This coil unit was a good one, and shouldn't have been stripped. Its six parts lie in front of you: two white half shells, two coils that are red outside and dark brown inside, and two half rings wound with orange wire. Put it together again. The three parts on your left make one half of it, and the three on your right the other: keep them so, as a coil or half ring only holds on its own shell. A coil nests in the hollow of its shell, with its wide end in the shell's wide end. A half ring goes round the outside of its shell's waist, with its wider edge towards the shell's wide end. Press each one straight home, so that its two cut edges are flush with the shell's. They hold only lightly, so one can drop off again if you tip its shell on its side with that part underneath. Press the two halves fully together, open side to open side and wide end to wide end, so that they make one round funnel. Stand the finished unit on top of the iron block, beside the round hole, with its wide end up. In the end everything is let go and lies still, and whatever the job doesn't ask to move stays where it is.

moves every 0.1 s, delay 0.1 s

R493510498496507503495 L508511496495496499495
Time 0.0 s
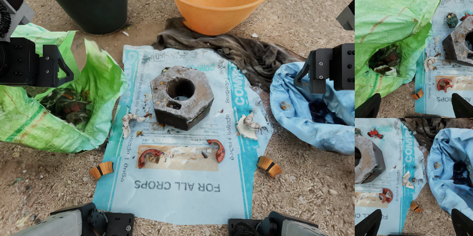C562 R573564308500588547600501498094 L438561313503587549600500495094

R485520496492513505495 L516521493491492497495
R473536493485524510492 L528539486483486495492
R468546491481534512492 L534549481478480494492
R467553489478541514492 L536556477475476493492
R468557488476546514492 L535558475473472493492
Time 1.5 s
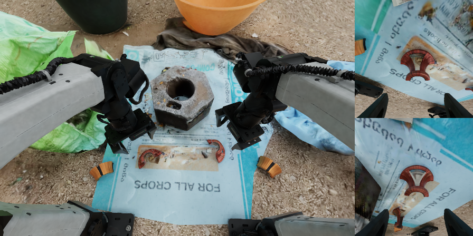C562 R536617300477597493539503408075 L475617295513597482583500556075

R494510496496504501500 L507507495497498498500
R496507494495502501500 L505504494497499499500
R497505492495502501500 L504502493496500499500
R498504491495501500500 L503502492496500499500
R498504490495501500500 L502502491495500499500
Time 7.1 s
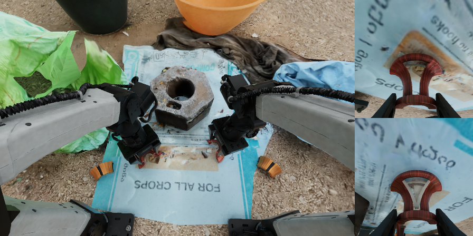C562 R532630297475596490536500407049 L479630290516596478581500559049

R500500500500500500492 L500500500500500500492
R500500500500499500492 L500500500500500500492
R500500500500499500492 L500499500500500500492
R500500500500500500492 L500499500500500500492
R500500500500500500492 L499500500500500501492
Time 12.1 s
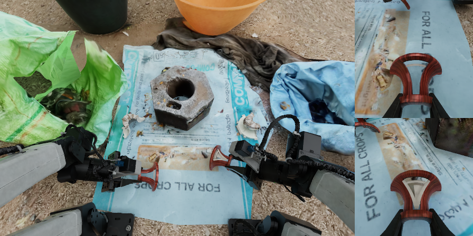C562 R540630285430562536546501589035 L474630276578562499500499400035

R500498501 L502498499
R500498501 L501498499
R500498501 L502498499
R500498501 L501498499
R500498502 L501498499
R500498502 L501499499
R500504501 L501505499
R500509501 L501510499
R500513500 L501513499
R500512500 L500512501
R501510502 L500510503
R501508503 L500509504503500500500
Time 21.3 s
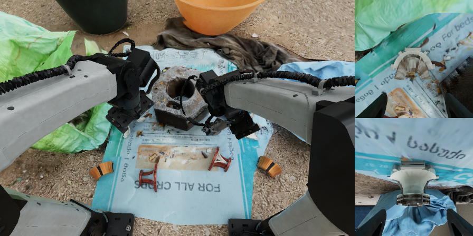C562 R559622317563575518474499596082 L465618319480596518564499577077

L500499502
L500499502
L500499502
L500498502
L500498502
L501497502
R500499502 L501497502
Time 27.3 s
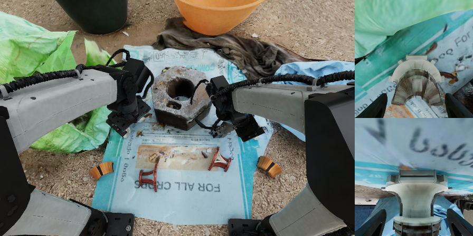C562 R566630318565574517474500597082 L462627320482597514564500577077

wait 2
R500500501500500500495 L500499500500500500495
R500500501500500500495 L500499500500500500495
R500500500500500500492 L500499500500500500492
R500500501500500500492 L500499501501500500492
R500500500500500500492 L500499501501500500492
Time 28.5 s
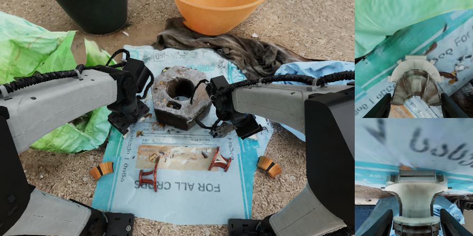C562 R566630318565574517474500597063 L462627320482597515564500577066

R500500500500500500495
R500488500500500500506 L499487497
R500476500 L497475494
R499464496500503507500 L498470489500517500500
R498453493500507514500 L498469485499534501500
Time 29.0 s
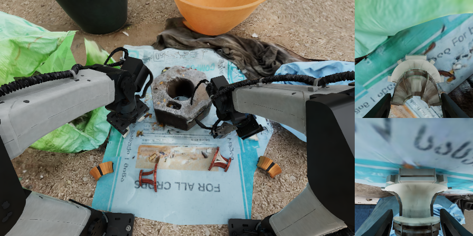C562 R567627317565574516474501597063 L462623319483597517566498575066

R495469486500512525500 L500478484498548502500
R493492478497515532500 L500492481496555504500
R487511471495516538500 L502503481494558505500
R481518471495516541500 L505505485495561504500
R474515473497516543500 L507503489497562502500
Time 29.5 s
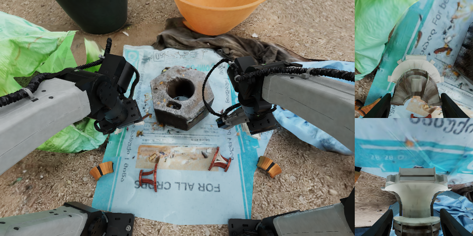C562 R568622311536593507496494600063 L461618312496598522599501517066

R468509478500516544500 L508501492499562501500
R464502484503515545500 L510500494500563500500
R461498488505515546500 L511500494501563499500
R460491494507515546500 L511501493501564499500
R459485499509515546500 L511501490500564499500
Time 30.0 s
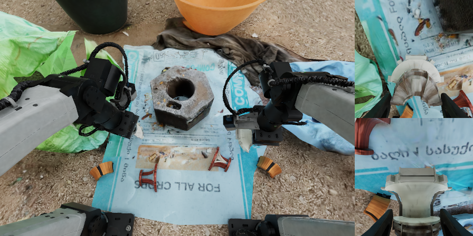C562 R562624303497600505518495598063 L461618310508598519588501453066

R459478503511514546500 L511501488499564499500
R460472504512513546500 L511501486498564499500
R463466506514512546500 L510502485497563499500
R464461508515512547500 L510501486496563499500
R468478509515509541500 L510501487496563498500
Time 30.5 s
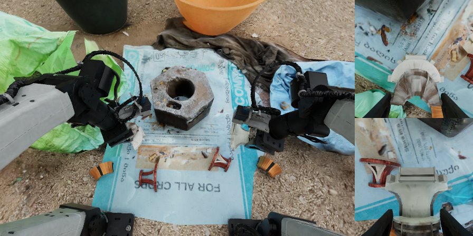C562 R555619302456587521540498592063 L463619307517598509532503405066

R472496510514507536500 L509501486496562498500
R478508510511503526500 L508511487496551498500
R484509513510502518500 L507519487495539498500
R489503516509500513500 L506520490495525497500
R491500514508500511500 L506520490495515497500
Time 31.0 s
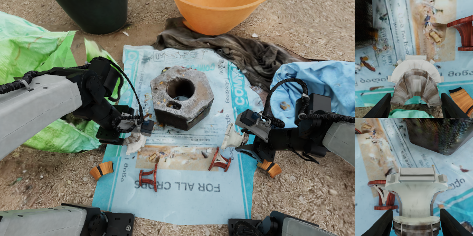C562 R550625301440574530546501589063 L463623305517598497476501403066

R492496512506500510500 L506517493496508497500
R492494509505500509500 L507514495496505497500
R492492507504500509500 L507511497496503497500
R491492506503500509500 L507510496496502497500
R491492505502500510500 L507508495496501497500
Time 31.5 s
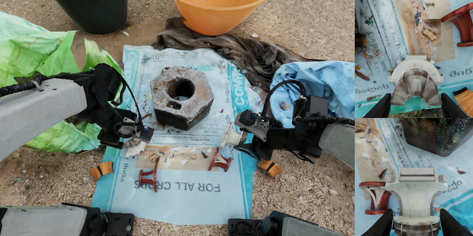C562 R550626303440573532546499589063 L463626304517598496470502405066

R491492504502500510500 L507507494495501497500
R491492504502500510500 L506506494495501497500
R491492504502500509500 L506506494495501497500
R491492504502500509500 L507506494495501497500
R491492504502499509500 L507506494495501497500
R491492504502499509500 L507506494495501497500
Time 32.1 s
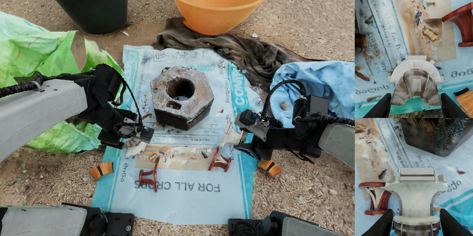C562 R550626303439573532546499589063 L463626304518598497470502405066

R491492504502499509500 L506506494495501497500
R491492505503499509500 L506506494495501497500
R491492505503499509500 L505505494496501498500
R491492505503499509500 L505504495496501498500
R491492505503499509500 L504504495496501498500
R491492504502499509500 L504504495497500498500
R491492504502499509500 L504504495497500498500
R491492504502499509500 L504503495497500499500
R491492505503499509500 L504503495497500499500
R492492505503499509500 L504504495497500498500
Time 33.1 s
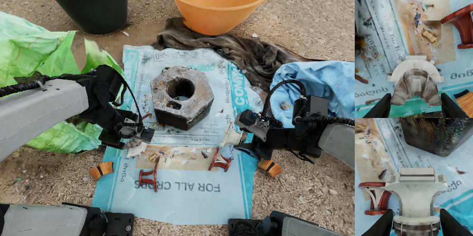C562 R549626303439572532546500589063 L464627304518598495469501405066

R492492505503499508500 L503504495497500499500
R493492504503500508500 L503503495497500499500
R493493504502500507500 L504503495497500499500
R493493504502500507500 L503503495497500499500
R493493503502500507500 L503504495497500499500
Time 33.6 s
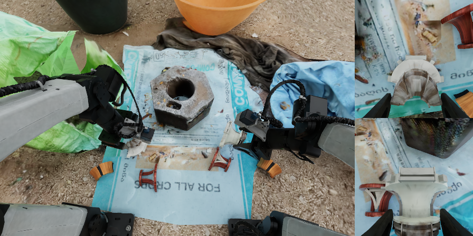C562 R549625303438572532546500589063 L464627304518598495469501405066

R493493503502499507500 L503504495497500499500
R493493503502499507500 L503503495497500499500
R493493503502499507500 L503503495497500499500
R493493504502499507500 L503504495497500498500
R493493504503499507500 L503503495497500499500
R494493504502500506500 L503503495497500499500
R495493503502500506500 L504504495497500499500
R495494503502500505500 L503504495497500499500
R495494503502500505500 L503503495497500498500
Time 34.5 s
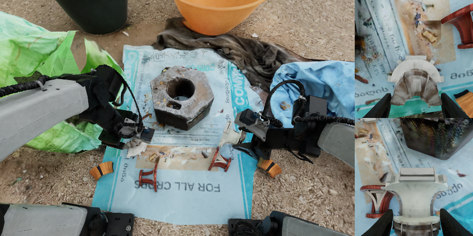C562 R549625303437570533546500589063 L464627304518598495469501405066

R496494503502500505500 L503504495497500499500
R496494503502500505500 L503503495497500499500
R495494502502500505500 L504503495497500499500
R495494502502500505500 L503504495497500499500
R495494502502500505500 L503503495497500499500
R495494502502500505500 L503503495497500498500
R495494502502500505500 L503503495497500499500
R496495502501500505500 L503504495497500499500
R497496501501500504500 L504503495497500499500
R497496501501500504500 L503503495497500499500
R497497501501500503500 L503503495497500499500
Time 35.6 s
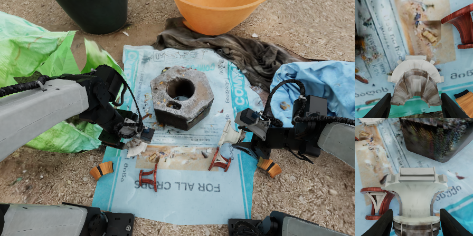C562 R548624304435569533546500589063 L464627304518598495469501405066

R498497501501500503500 L503503495497500499500
R498497501500500503500 L503503495497500498520
R498497501500500503500 L503503495497500499520
R498497501501500503500 L503503496497500499512
R498497502501500503500 L503503497497500499500
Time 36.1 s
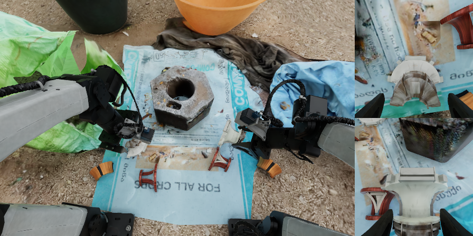C562 R548624304435569533546500589063 L464627304519598495469501405085

R498497502 L503503497497500499500
R498497501 L503503496497500499500
R495497494501500503500 L503502497499500504500
R493498486 L503502498501500509500
R489499473501499503500 L502501498504500519500
R487496466503499502500 L498500500507498527500
R486499466503499502500 L495499502510497532500
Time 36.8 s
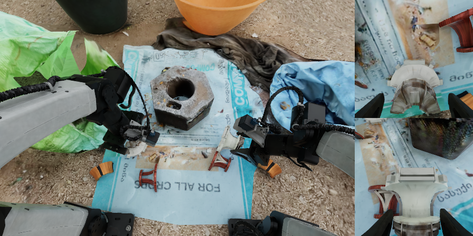C562 R546626295436569533546500589063 L467628302503600497464498407085

R484505466502498502500 L491497505512495534500
R486511474500498503500 L488497507513494536500
R487514483501498503500 L486499507514493537500
R491511495502499502500 L486499507514494538500
R493507502504499502500 L487496508515494538500
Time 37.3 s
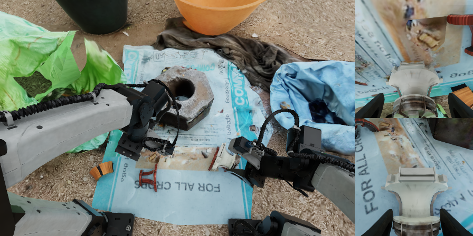C562 R542632285435569531546503589063 L468631302469595508464497407085

R495503506504499501500 L487493508514495533500
R496502505503499502500 L487490507513495529500
R496500503502499502500 L487488506510496523500
R495499501 L489487505508497519500
R495498501 L490487504506499514500
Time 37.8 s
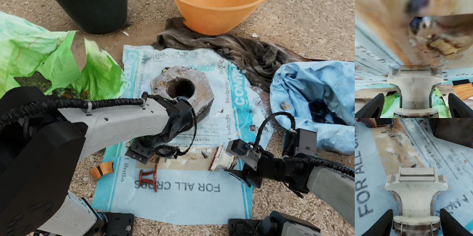C562 R542634287435569533546500589063 L467633303444581517469499405085

R495498500 L491487503504500511500
R495498500 L492488502502500509500
R495498500 L493489501501500508500
R495498499 L494490501501501508500
R495498499 L494490502501501508500
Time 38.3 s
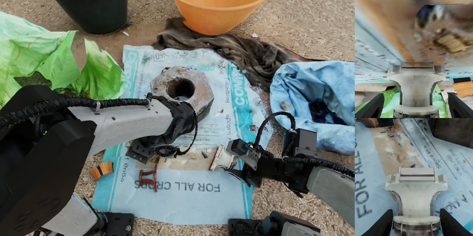C562 R542634287435568534547500589063 L466632303441579519470500405085

R495498499 L494490502501501508500
R495498499 L495490501500501507500
R495498499 L495490501500501507500
R495498499 L495490501500501507500
R495498500 L495490501500501507500
R496498500 L495490501500501507500
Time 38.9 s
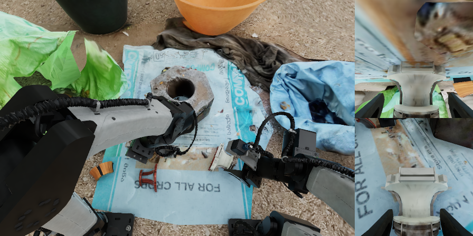C562 R541634286435568533546500589063 L466632303441579519470500405085

R498499500 L495490501500501507500
L495492501500501507500
L495495499500501506500
L496497499499501504500
L497498499
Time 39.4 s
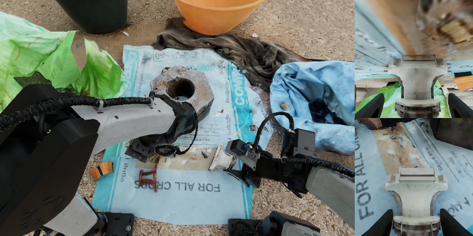C562 R541633286434567533545501589063 L466630304438576520469500405085

L498499499
L498499499
L498499499
L498499499
L498499499
L498499499
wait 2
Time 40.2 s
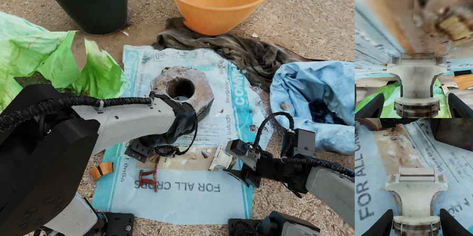C562 R541633287434567533545501589063 L465630304437575520469499405085

hold
hold
hold
L500500500500500500495
L500500500500500500495
L500500500500500500492
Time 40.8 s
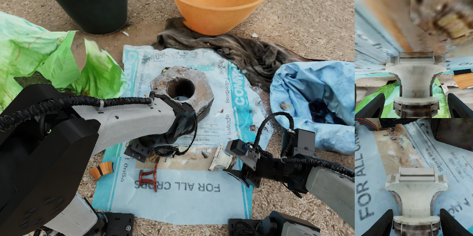C562 R541633287434567533545501589063 L465629304436575520469499405081

L500500500500500500492
L500500500501500500492
L500500500501500500492
L500500500500500500492
L500501500500500500492
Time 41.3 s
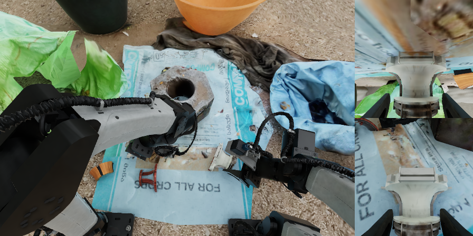C562 R541633287434567533545501589063 L465629304436575520469499405066

L500501500500500499492
L500501500500499499492
L500500500500499499492
L500500500500499499495
L500501500500499499495
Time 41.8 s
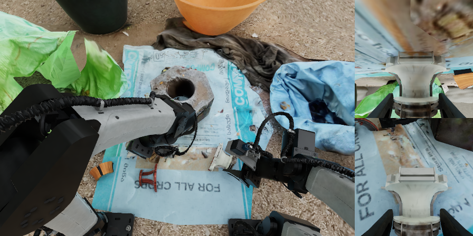C562 R541633287434567533545501589063 L465629304436575520469499405060

R500502500 L500488500500499499506
R500505500 L500475500
R500506501 L498464495496496494500
R500506502 L496457489492493488500
R499504503 L494472479486488479500
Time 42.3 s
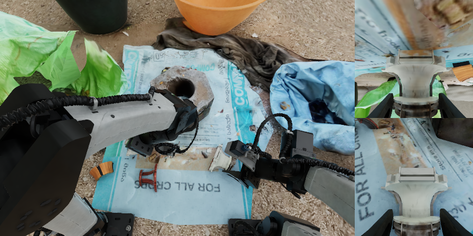C562 R541635286433567533545502589063 L466622304438576518470498405060

R497504504 L492492472481485473500
R497504504 L497508467478485469500
R498504503 L505514466478487465500
R500504503 L513513468481489461500
R501505502 L519509473485489458500
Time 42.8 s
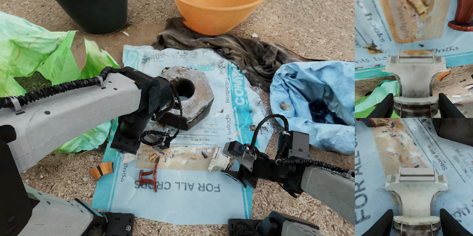C562 R540637287433567533545501589063 L461621296463592488489483402060

R501507501500500498500 L527504481490490455500
R503509500499500496500 L532500488495490453500
R505512499498500494500 L535495496500491451500
R506514498497501493500 L536490501504491450500
R506512498498501493500 L536484507509492450500
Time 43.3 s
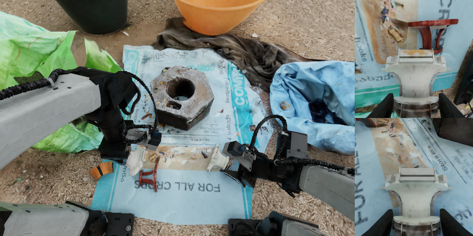C562 R539638287432566533545501589063 L465621289516595473498474404060

R506510498498501494500 L536479511513493451500
R506510498498501494500 L534473516518493452500
R506510498498501494500 L531468520521492452500
R505507499498501495500 L527485520521493458500
R504505499499501496500 L523502520521495463500
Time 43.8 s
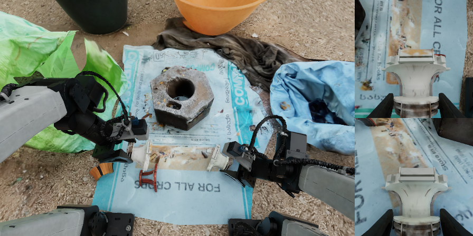C562 R539638287432566533545501590063 L471616291556582487502483401060

R504504499499501497500 L520514517517498473500
R503502500 L515515519516499481500
R503502500 L512510520515500486500
R503502500 L509506517513499489500
R503502500 L508500515512499490500
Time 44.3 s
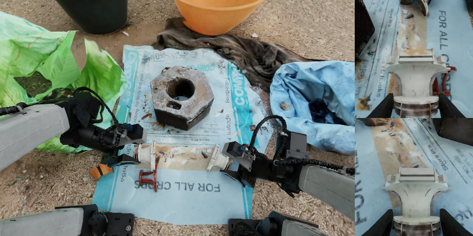C562 R539638287432566533545501590063 L474624292568573492501489401060

R503502500 L507497513510499490500
R503502500 L507495511509499491500
R503502500 L507495509508499491500
R503502501 L507494509508499491500
R503502500 L507494508507499491500
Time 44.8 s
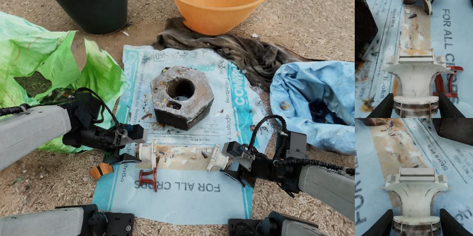C562 R539638287433566533545501589063 L474625293569573494501492400060

R503502500 L507494508507499491500
R503502500 L507494508507499491500
R503502500 L507494508507499491500
R503502500 L507494508507499491500
R503502500 L507494508507499491500
R502502500 L507494507506499492500
R502502500 L506494506505499493500
R502502500 L504495504504499495500
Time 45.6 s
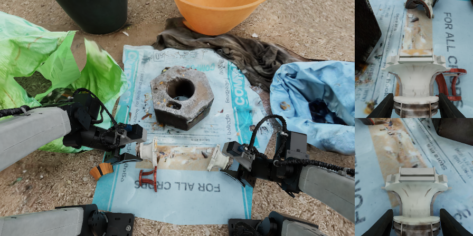C562 R540638287433567534545500589063 L475624294572569497501495400060

R502502500 L503496503503500496500
R502502500 L503496502502500497500
R502502500 L503496502502500497500
R502502500 L502496502502500498500
R502502500 L502496502502500498500
